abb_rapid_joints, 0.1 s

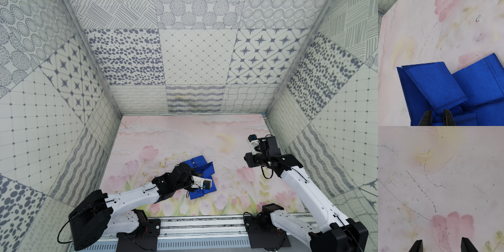R joints 9 60 51 -48 0 0, 274 -256 170, 54 10 -84, 18 -98 0, 35. L joints -55 70 32 3 3 54, 199 3 130, 40 -71 -57, -78 6 -62, 12. Camera -97 77 890, 64 -3 -77, -3 -100 1
T_ROB_R: MoveAbsJ [9.1,60.2,51.3,-47.6,-0.3,-0.4], vmax, fine, tool0;
T_ROB_R: g_MoveTo 34.9;
T_ROB_L: MoveAbsJ [-55.0,70.3,32.4,3.0,2.8,54.1], vmax, fine, tool0;
T_ROB_L: g_MoveTo 11.8;

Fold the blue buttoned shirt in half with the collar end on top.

T_ROB_R: g_MoveTo 35.4;
T_ROB_L: MoveAbsJ [-65.2,73.1,18.7,33.5,-12.3,54.5], vmax, fine, tool0;
T_ROB_L: g_MoveTo 0.0;
